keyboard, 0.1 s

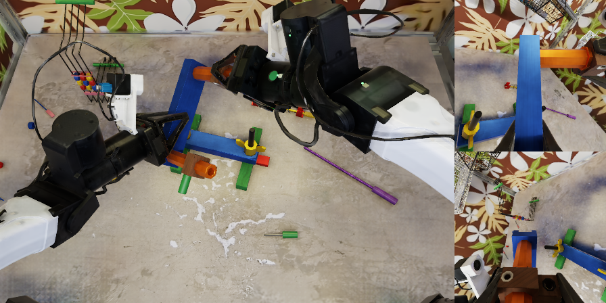R -1 445 374, -66 52 54, 68 72 14, 52. L -90 517 344, 70 21 68, 67 -53 -52, 22. Camera 720, -1 88 48, 100 1 0

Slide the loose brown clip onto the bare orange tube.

R> z13 L> x22
